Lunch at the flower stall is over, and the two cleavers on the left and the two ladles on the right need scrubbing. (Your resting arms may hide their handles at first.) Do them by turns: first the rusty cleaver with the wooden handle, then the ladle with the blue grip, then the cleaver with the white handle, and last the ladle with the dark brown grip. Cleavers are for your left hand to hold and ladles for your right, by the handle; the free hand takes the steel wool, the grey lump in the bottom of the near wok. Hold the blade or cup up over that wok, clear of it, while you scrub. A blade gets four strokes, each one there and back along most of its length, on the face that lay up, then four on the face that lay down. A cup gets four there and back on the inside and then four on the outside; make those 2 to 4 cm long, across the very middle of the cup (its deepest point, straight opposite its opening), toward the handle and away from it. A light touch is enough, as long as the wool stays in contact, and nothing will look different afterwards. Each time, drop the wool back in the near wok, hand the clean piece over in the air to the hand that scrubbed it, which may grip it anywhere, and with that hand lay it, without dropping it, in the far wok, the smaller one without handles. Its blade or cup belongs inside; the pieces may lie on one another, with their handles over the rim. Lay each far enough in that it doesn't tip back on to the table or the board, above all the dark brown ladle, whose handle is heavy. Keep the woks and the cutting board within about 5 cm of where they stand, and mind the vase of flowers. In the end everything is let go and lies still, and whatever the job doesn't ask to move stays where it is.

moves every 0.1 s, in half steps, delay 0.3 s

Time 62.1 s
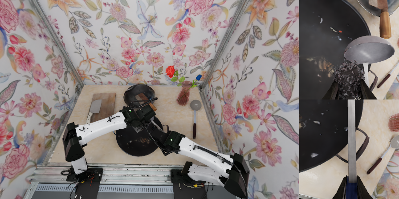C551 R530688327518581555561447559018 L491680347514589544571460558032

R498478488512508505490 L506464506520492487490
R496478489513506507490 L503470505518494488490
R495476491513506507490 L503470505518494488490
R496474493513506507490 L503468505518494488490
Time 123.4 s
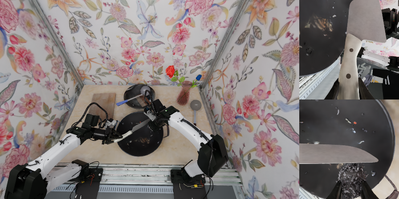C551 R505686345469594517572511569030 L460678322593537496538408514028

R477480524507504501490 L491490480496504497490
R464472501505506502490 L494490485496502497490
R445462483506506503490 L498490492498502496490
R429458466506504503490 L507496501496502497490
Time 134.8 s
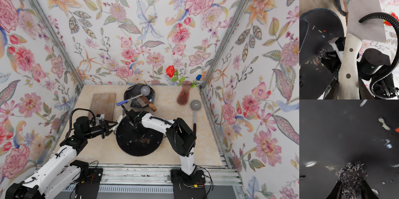C551 R485710342493599507571500571030 L451673342583527549517405524028

R500516509503504494535 L485478572516452487490
R501506506503504494528 L483474569517454486490
R502496504503504494500 L483472569519454485490
R503472501502504495500 L482470567519454485490
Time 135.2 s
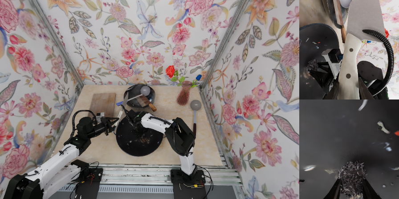C551 R484710343492599509571499570049 L453672350575523562509404525028

R503450496 L482468562519454485490
R502436504500506504500 L483464560519456485490
R502430508499508514500 L483458560521456484490
R502424520494514526500 L483454560523458483490
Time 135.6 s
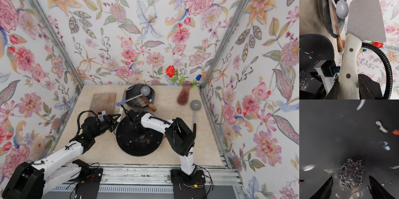C551 R485709344493599509572498570064 L454672356567519572503403524028

R498420529491518537500 L483446560523458483490
R492422539488520545500 L484438559524460482490
R486426540488520548500 L485436556526462481490
R476426543488518552500 L485440552525464479490
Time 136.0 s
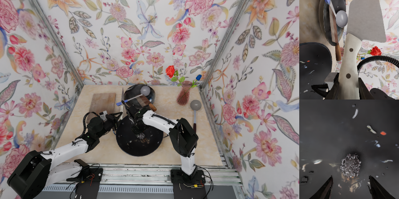C551 R485701346487599508574504567064 L456674362558518579498403523028

R470424549488518557500 L486448549522464481490
R468422554489518559495 L484452545520464482490
R466418558490518560495 L486450544520466482490
R463416561492518559495 L485452543520468482490
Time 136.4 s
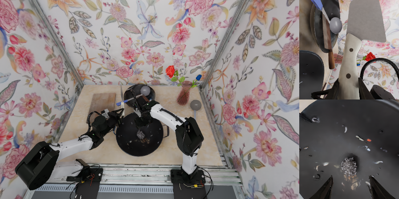C551 R486693353469595504579524557064 L458672368550512586492402519028

R461420562490518560500 L486456540520468482490
R461426565489518559500 L486460537518470483490
R462432567487518560500 L487462535517470481490
R461440570486518558495 L487462535515472482490
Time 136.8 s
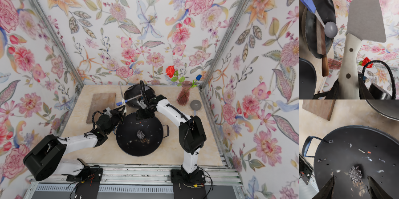C551 R484684362446584504576547545058 L460670372543508590487402514028

R463442569486516558495 L488462532515472482490
R461440570486516558500 L490466531515474485490
R463436569487516560500 L490470528515474485490
R469450551493510545500 L486474524511478487490
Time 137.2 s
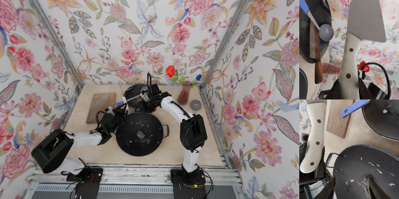C551 R481677371427568507566568533054 L462669376537503593483402511028

R472456545492510543500 L487476521509478488490
R476468539490510540500 L486476519509480488490
R479478537488508536500 L488480520510480490490
R482478537490508535500 L489484517509482491490
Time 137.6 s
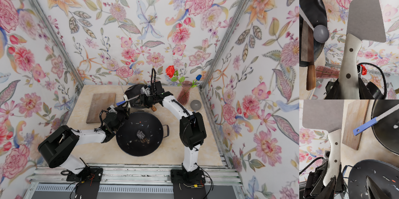C551 R477669380414549512551583524053 L465667379533500594479402507028

R484478534492508532500 L486486517507482492490
R486480528495506528500 L486484517507482492490
R487482526496506525500 L486484517507484492490
R489488522497504520500 L484488513507484492490
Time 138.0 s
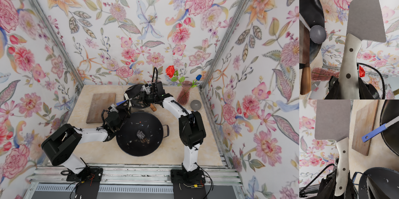C551 R475666385407535515537592515053 L466666381530498595477403505028

R489492522497504520500 L486490512505484493490
R488492520497504520500 L490488515505484493490
R488494520496506523500 L493486516507486492490
R491496516498504517500 L490490515506486494490
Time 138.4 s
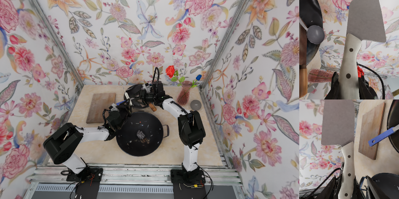C551 R473663387405526517528595511053 L467665382529497596476403504028

R493496513500502512500 L485496510504486495490
R497496511502500508500 L482496508504486495490
R498500508 L482494508504486495490
R498502508 L482494508504488495490
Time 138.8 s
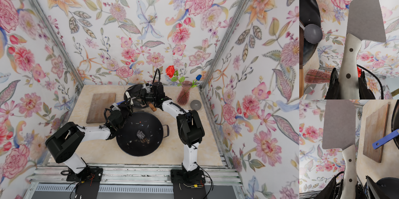C551 R472663389404520519522597508053 L468664383528496596475403503028

R497506506 L482494508504488495490
R498506505 L483494507504490495490
R499504503 L487494505503492496490
L492496502504494498490
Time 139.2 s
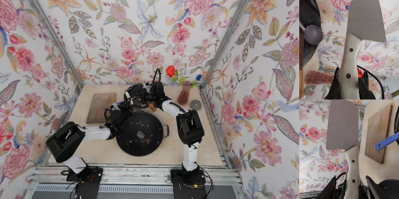C551 R472662390404518520520598508053 L468664384527495596475403502028

L497498499
hold
hold
hold
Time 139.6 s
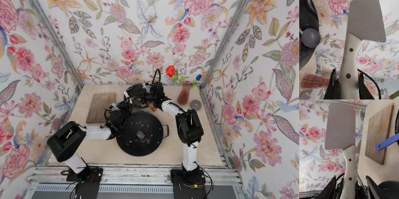C551 R471662390403517519519598509053 L466663384522493597473404499028

L502504499
L502504499
L502504499
L500504500
hold
L500504500
R478504505502500499500
R453506510504498498500
R436508517 L500504500
R425498516 L500504500
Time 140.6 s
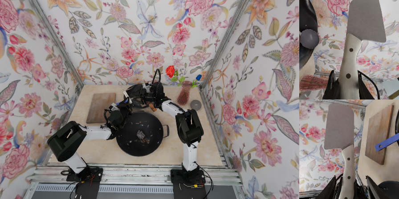C551 R471662390403517519519598509053 L466663385521492597473404498028

R440488515 L502504499
R454486516
R472488511
R481488506
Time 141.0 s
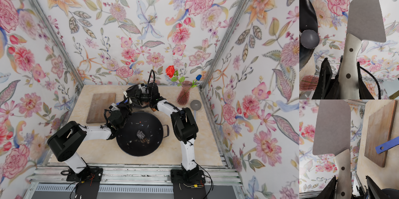C551 R463666391403518517520598510053 L466663385521492598473404498028

R486488503
R487486501
R487486501
R487486501
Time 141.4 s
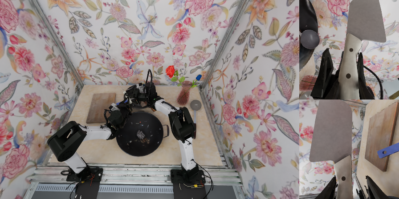C551 R460666393403518518520597510053 L466663385521492598473404498028

R488488500503500501460
R493492499500500500460
R501504502499500498467 L499496498
R501504502497500499470 L499494498
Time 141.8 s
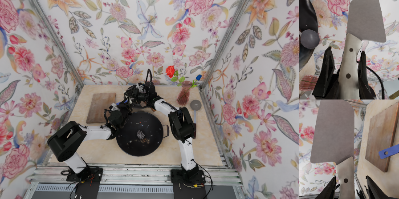C551 R459665393403517519519597511043 L466663385521493597474404499028

R501504502497500499470 L499494498
R501504502499500498470 L499494498
R501504502 L499496498501502497526
R501504502 L500494500501502497526
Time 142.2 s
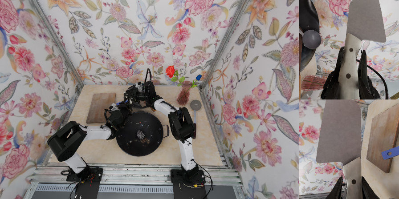C551 R458664393403517518519597511032 L466664385521494598474403499028

R501504502 L500494500502502499524
L500496500502502499524
L502496499502502499524
L502496499502502499524
